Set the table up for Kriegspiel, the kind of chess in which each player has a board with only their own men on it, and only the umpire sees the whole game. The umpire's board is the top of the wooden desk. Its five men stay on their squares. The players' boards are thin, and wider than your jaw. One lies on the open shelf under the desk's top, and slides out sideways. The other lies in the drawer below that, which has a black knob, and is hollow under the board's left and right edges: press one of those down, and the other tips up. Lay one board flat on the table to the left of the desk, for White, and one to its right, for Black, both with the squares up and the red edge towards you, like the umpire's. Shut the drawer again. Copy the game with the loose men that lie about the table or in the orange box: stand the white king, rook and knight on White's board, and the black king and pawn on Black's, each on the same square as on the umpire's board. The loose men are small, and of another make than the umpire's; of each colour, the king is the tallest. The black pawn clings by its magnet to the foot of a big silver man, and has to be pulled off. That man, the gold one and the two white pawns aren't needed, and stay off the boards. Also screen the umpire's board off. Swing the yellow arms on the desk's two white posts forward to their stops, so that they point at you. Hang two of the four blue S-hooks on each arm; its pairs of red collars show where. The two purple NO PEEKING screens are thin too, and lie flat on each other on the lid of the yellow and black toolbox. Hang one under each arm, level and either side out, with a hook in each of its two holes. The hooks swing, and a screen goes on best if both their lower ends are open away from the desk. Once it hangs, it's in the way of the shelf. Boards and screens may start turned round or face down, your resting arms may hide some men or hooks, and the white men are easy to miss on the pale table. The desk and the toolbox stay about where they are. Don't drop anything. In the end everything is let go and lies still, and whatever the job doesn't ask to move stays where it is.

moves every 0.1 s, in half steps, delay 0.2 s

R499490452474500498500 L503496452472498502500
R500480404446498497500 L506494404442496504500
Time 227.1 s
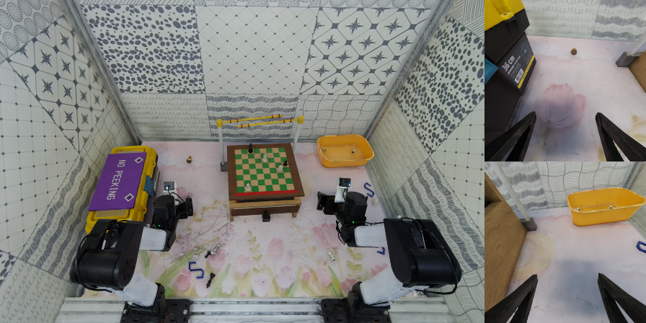C551 R589703375497547588600508499084 L438705370492550586600501509084

R502436382438498496500 L511442386437496506500
R502414380438498494500 L515412387437496506500
R500422378434496494500 L513406385439496506500
R500436370430498494500 L512406381439496508500
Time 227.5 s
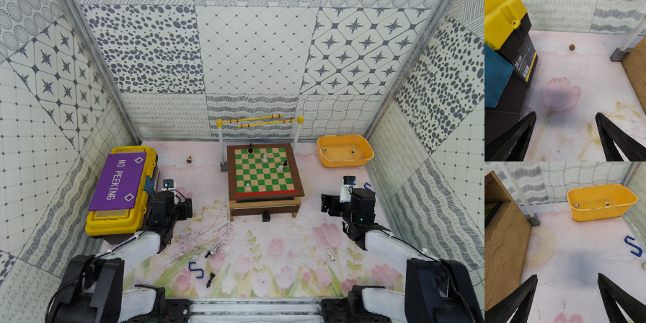C551 R589691366497557582600507499084 L441694362493560579600502508084

R503428368432498494500 L508398376443498508500
R503410368440498492500 L504390378447496507500
R504396370448496493500 L498386378451496507500
R504392370452496493500 L498384380453496509500
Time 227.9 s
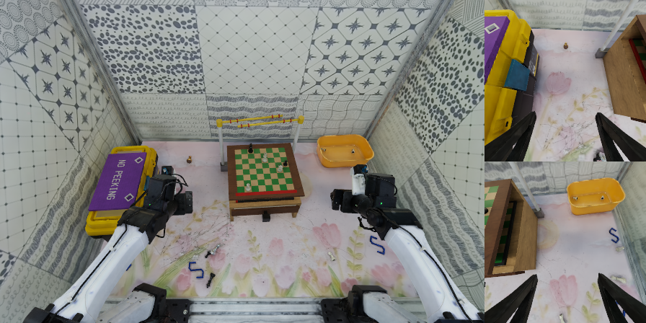C551 R589672354497574567600505498084 L446671351495573568600502505084

R504390382460496493500 L501386392461498508500
R503392396466496492500 L502388404468500506500
R503410428480498493500 L502404432484500503500
R501422452494498496500 L503416456496500500500
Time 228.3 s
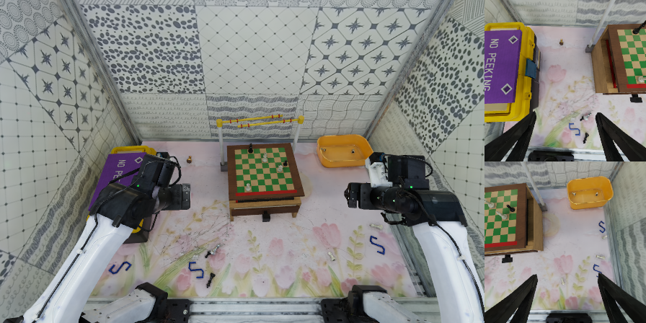C551 R590648341498582558600503499084 L451646340499581559600501501084

R502462466 L494458470
R502486476494498498500 L489486479496496504500
R501502482492498497500 L487502485494496506500
R501502488 L489502489496496506500
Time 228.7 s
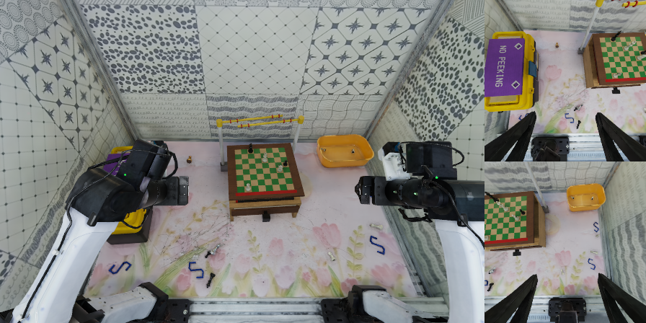C551 R590635336499582557600502499084 L454633335503581558600497499084

R501496492 L491500491498498506500
R501494492 L490498493
R500494494 L492496495
R502496496 L494496498
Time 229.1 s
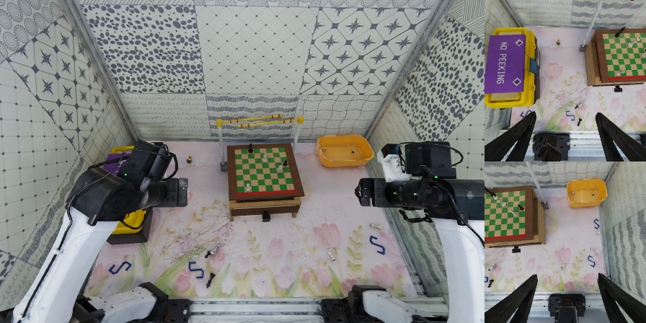C551 R590636335499584555600502500084 L453633334501583556600499500084

L496496498
hold
hold
hold
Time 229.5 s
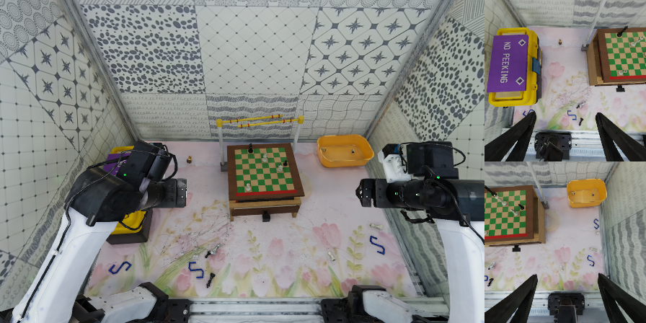C551 R590635334499584555600501500084 L452633333500583556600500500084

hold
L533514512508490495485
L564528526517480491485
L609558525517480489492
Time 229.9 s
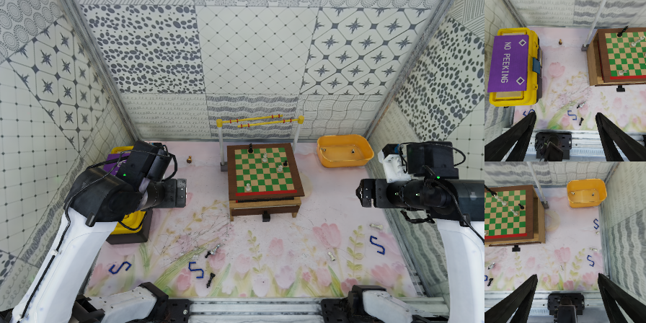C551 R590635334499584555600501501084 L452633333499582557600500500081

L629576526517480489500
L643586519517482491500
L645590513517482491500
L642590507519482491500
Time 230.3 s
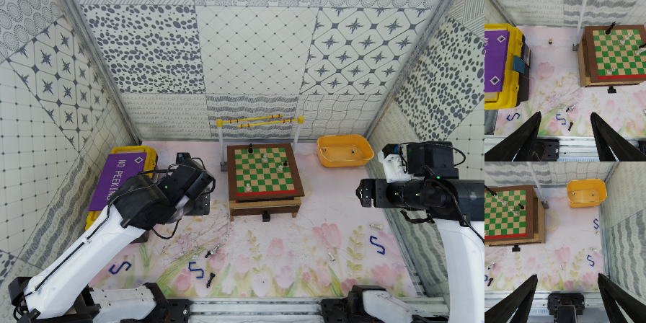C551 R590635334499584555600501501084 L470643333501580560600499500070

L638592503521484491500
L634594501523484491500
L632598499522486493500
L626600498524488494500
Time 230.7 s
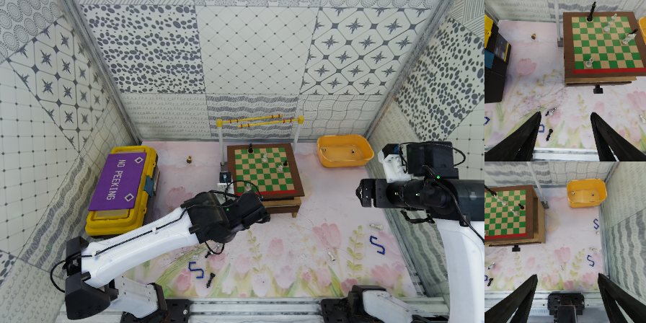C551 R590635334499584555600501501084 L495658332500577564600499501070

L618602498524490496500
L598590502524492496500
L584580509522494497500
L561558524518494495500
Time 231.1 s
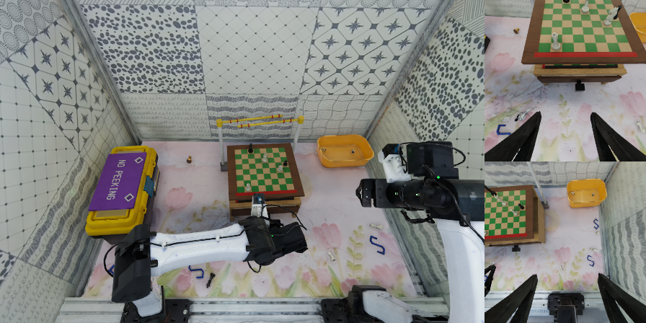C551 R590635334499584555600501501084 L516676329498571571600500503070

L546544537514494493500
L527536550510496495500
L512536559508498497500
L498538564506498502500
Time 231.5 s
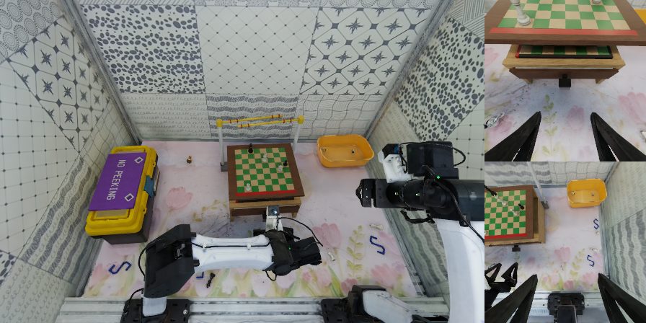C551 R590635334499584555600501501084 L526687331498566575600498504070

L488546557504498506500
L485554549501500510500
L485558545501502512500
L479558541499502512500
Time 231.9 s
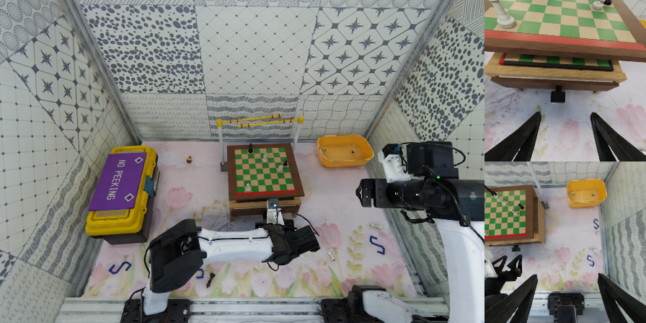C551 R590635334499584555600501501084 L528690339499564577600493506070

L473556538497500514500
L476546525495500512500
L483536513495500510500
L486530503495502510500
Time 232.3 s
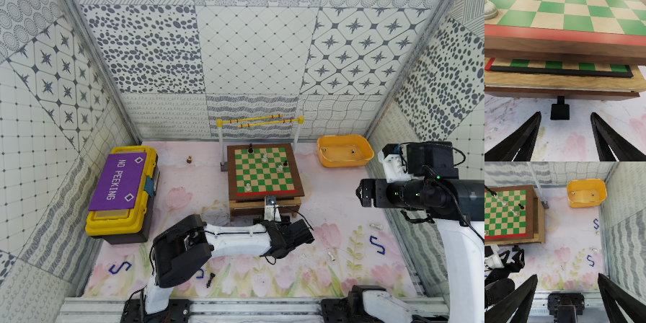C551 R590635334499584555600501501084 L526695345497563578600496507070

L486530501495502510500
L486530499495502510500
L486530499495502510500
L486526499495502508500
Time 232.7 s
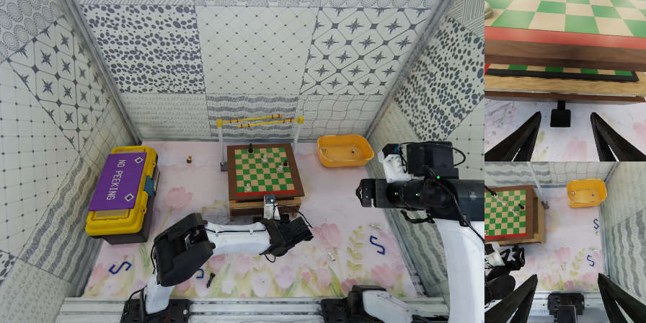C551 R590635334499584555600501501084 L526696347497563578600496507070

L490518499496500506500
L496506502
hold
hold
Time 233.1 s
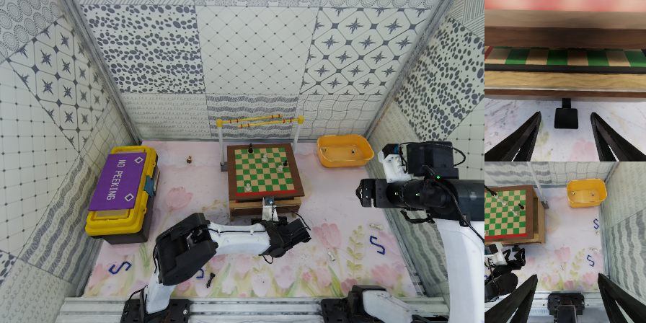C551 R590635334499584555600501501084 L524699346495564577600500507070

L502496500
L502496500
L502496502
L502494502
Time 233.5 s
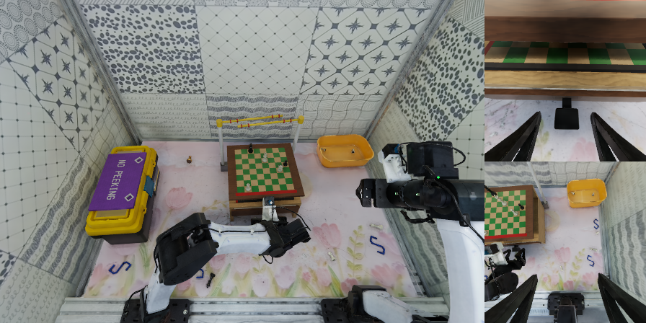C551 R590635334499584555600501501084 L524700346494564576600501507070

L504496502
L502496502
hold
hold
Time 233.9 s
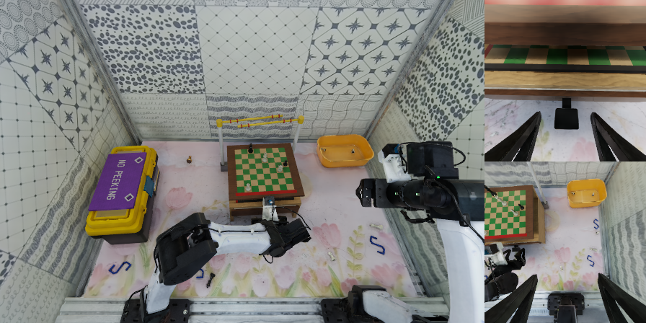C551 R590635334499584555600501501084 L524699346494564576600501507070

L500500500500500498460
L500500500500500498460
L500500500500500498461
L500500500500500498481
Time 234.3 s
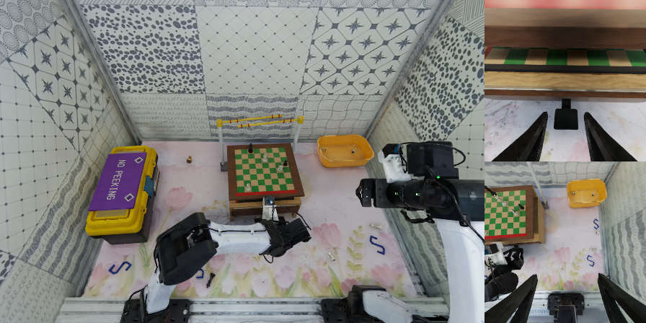C551 R590635334499584555600501501084 L524699346494564576600501507041

L500500500500500500484
L500500500500500500484
L500500500500500500484
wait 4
L491504457492498501490
L483510417482494503490
L482510383476492502490
L483510357472492502490
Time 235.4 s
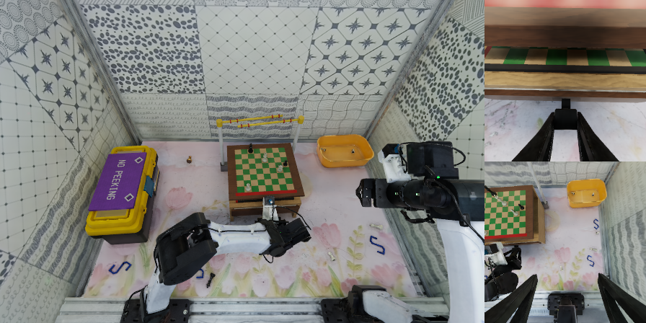C551 R590635334499584555600501501084 L524699346494565576600500507028

L484508351468492502490
L484508351466492502490
L484508351462492502490
L486508349460492501490
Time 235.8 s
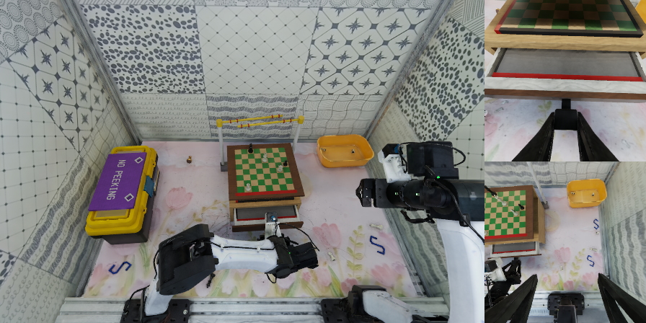C551 R590635334499584555600501501084 L526699329494568573600500508028

L488506349460492501490
L490506349462492502490
L493504361468494500490
L496500373470496500490
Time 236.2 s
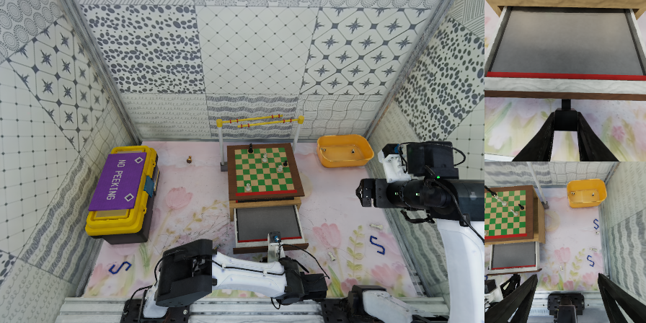C551 R590635334499584555600501501084 L527700309495576565600500507028

L497500396476496500490
L498500414480496501490
L501500426482498499490
L505498430484500499490
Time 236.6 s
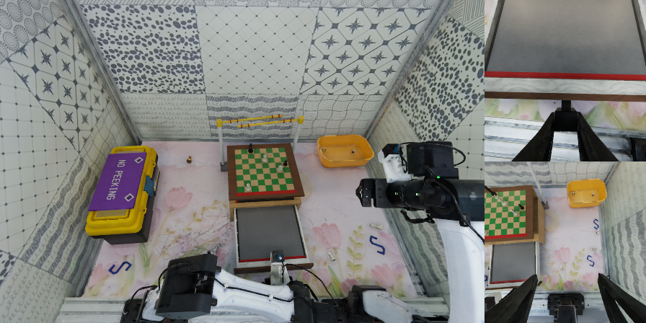C551 R590635334499584555600501501084 L528700295496580559600500507028

L504498444484500499490
L503498452486500497490
L502498464486500497490
L502498466486500497490
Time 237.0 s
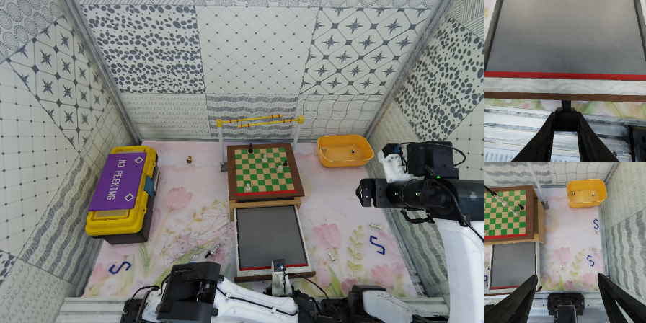C551 R590635334499584555600501501084 L528700289496581558600500507028

L502500466486500499490
L502498466486500499490
L502498470488500499490
L501498478490500499490
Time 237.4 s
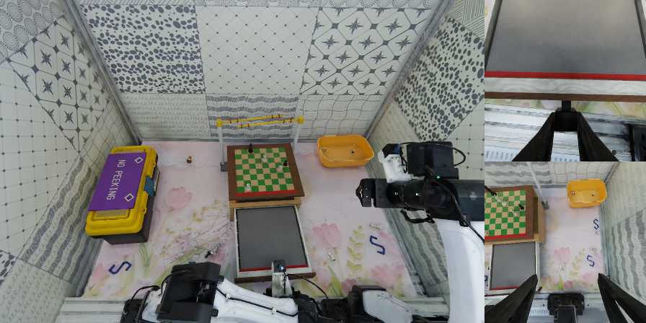C551 R590635334499584555600501501084 L528700288496582557600500507028

L501500488494500500490
L500498496
hold
hold
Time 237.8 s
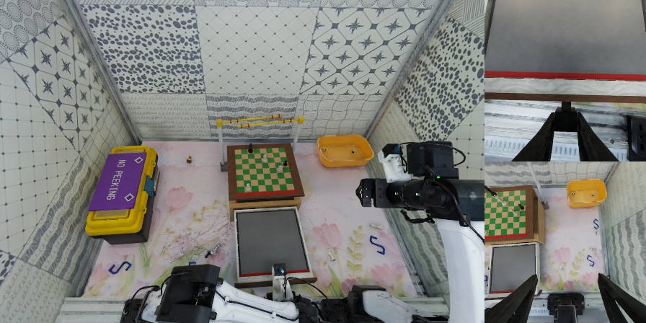C551 R590635334499584555600501501084 L529700285496584554600500507028

hold
L497500488
L494500476500498502490
L498500466500500500490
L503498456
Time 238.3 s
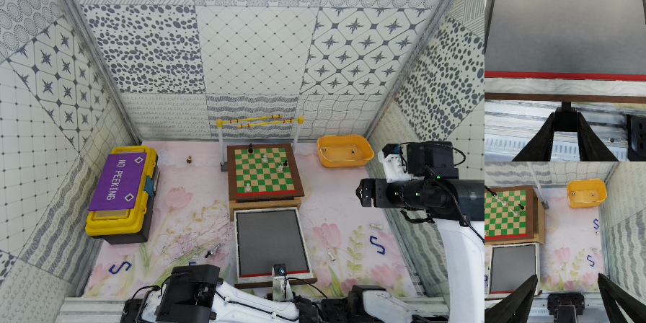C551 R590635334499584555600501501084 L529700285496585553600500507028

L501498456
L499498458
L495500460
L495498460
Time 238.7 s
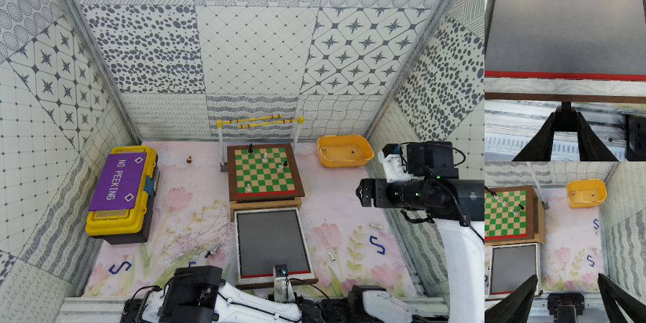C551 R590635334499584555600501501084 L530700284495584553600500508028

L494498462
L495498460
L495500460
L495498460
L495498460
L495498460
L495500460
L494500462
L494498462
R478530503494506502460 L495498460500502498516
R458560503490512505460 L495498460500502498516
R422602501477510509460 L495466456500504498513
R406624498469510508460 L489434489508500501500
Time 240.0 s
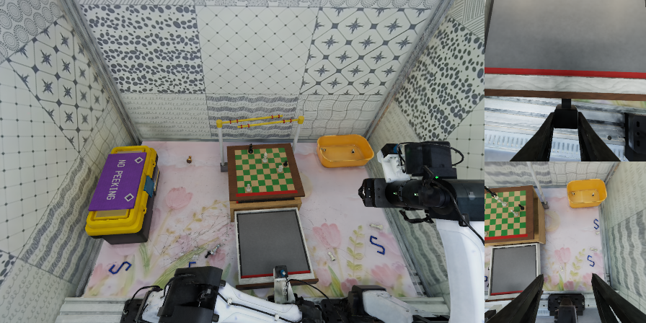C551 R588637335499584554600501501056 L530700280497586551600499508036

R392630493469508508463 L507402518500504470500
R388636493468508506484 L520386533492512441500
R391638487470508502500 L491378572487520417500
R393636483472508500500 L473382601486526403500
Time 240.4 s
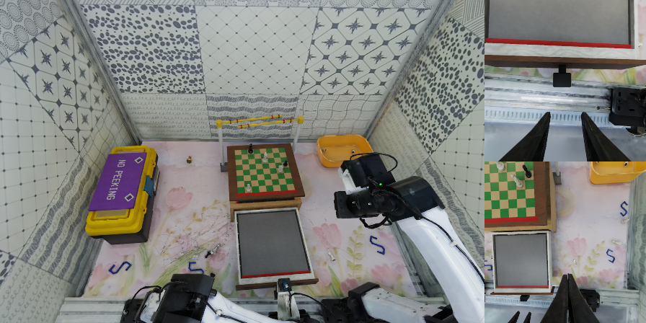C551 R570656333494592538600504506000 L532691272507590544599490506043

R409622480476506498500 L446414629492526403500
R425610481480504497500 L441432631498528406500
R449588485486504497500 L442450617506530406500
R465576488490502499500 L441456606512530407500
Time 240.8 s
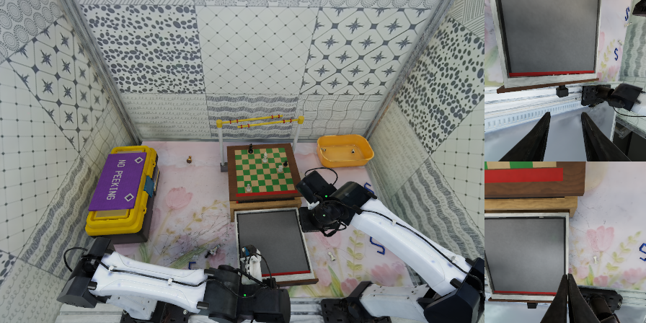C551 R553678329495598522600503508000 L518675286549582529585448503043

R491566483490502497500 L445468601518522411500
R509564479488502493500 L448474597520514415500
R514548477490502493500 L462486596526502432500
R509532481492502493500 L470500596529490448500
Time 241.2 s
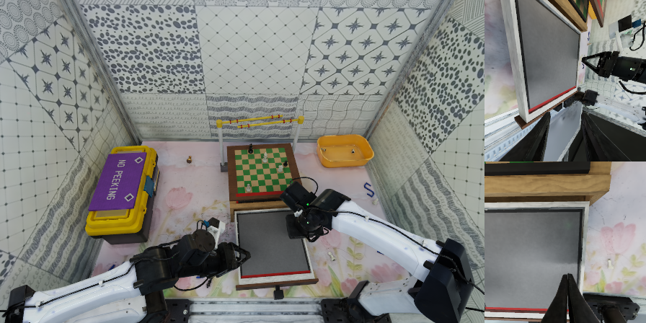C551 R548689328496598518600503508000 L502672305581553526554416505043

R507516486494502496500 L504512560522496471500
R507512486494500496500 L528524536515500491500
R509514485492500495500 L529512522514500497500
R511514483492500495500 L513502521516494497500
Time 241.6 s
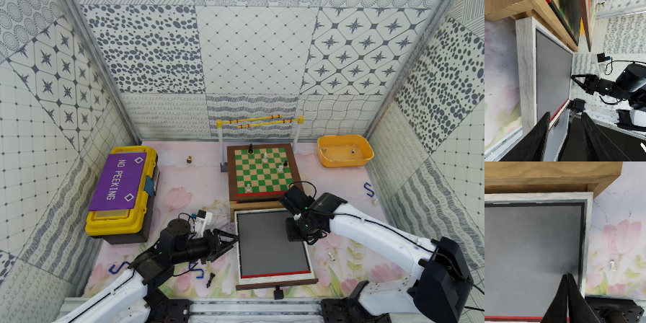C551 R548692327497599517600502508000 L497678317588536530536407507043

R511514485492500495500 L498490528518488495500
R509510487494500496500 L492490530518486495500
R507504490 L492498528516486497500
R505502492 L490500527514486499500
